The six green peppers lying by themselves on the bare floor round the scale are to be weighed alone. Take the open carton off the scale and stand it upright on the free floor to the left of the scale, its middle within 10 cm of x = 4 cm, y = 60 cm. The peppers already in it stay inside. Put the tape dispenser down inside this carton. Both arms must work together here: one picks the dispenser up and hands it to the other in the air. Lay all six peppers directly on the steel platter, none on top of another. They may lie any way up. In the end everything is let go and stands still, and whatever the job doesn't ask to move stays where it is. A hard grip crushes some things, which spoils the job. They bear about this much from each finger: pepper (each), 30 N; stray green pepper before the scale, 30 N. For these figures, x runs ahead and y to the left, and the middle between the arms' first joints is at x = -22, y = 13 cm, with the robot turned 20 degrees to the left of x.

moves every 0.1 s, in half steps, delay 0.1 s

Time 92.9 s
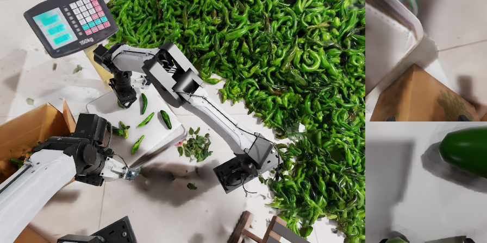C568 R437682344479597485552498414061 L435657273482598503476499403053

R499496502
R499496502
R499496502
R499494502
R499496502
R499496502
R499496502
R499496502
R499496502
R499496502
R499496502
R500496500
R499496502
R499496502
R500496500
R500496500500500500522
R500494500500502500522
R500456500500502500513
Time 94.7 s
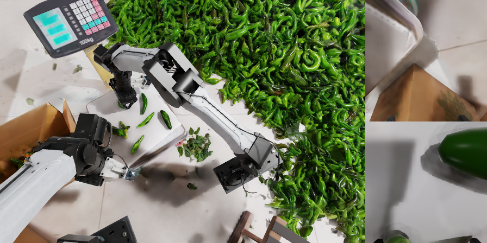C568 R437682344479597485551498414069 L435657273482598503476499403053

R502418501
R520382493
R532352488
R543376480
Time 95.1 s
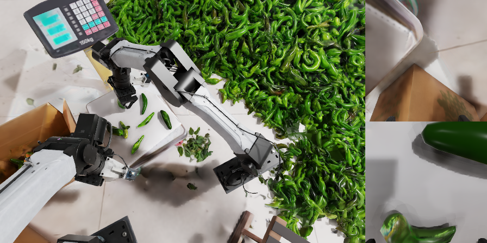C568 R438674343480597484551496414082 L435657273482598503476499403053

R547422478
R546474479
R540502485
R529502493
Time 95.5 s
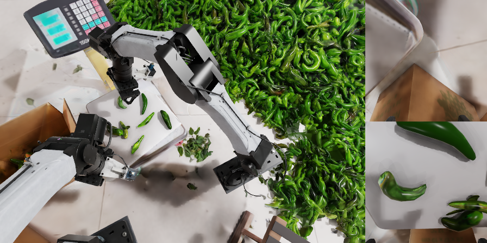C568 R445660339480597484551497414082 L435657273482598503476499403053

R516488500
R509476505505498507500
R506474506505498507500
R510480503503498506500
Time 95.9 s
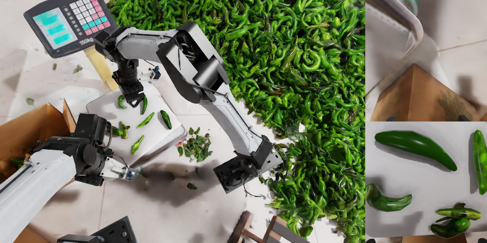C568 R449661337481597483551495414082 L435657273482598503476499403053

R512484502
R510488503
R502488505
R499488506
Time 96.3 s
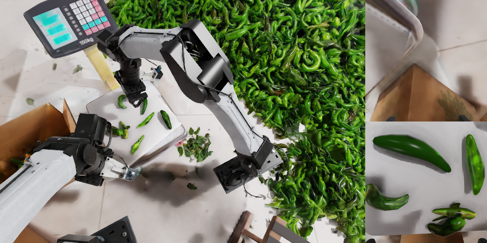C568 R451659336481597484551495414082 L435657273482598503476499403053

R497490505
R497490505
R498490504
R500490504
R500492504
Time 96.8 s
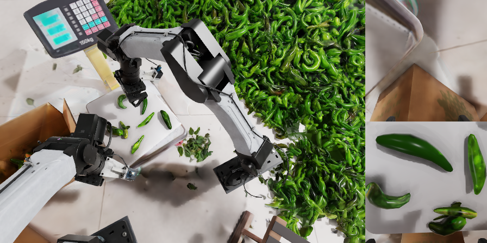C568 R451659337480597484551497414082 L435657273482598503476499403053

R501496503
R500502500
hold
hold
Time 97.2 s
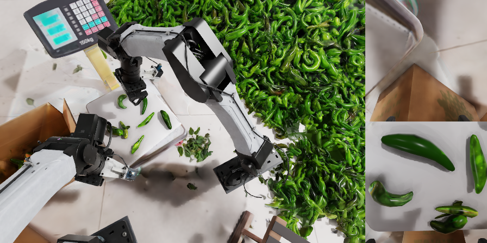C568 R451658338479597485552498414082 L435657273482598503476499403053

hold
hold
hold
hold
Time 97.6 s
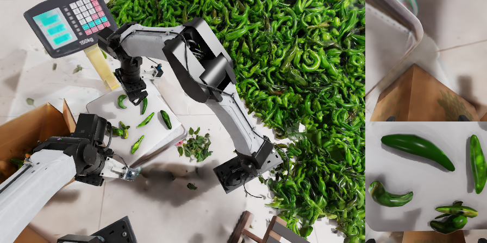C568 R451658338479597485552498414082 L435657273482598503476499403053

hold
hold
hold
hold
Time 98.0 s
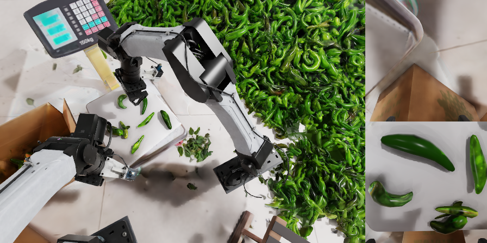C568 R451658338479597485552498414082 L435657273482598503476499403053

hold
hold
hold
hold
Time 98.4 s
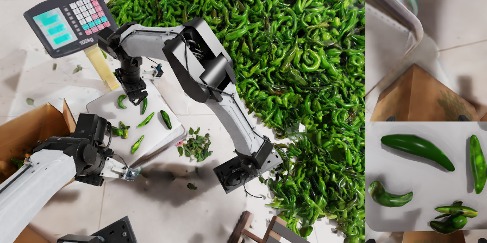C568 R451658338479597485552498414082 L435657273482598503476499403053

done
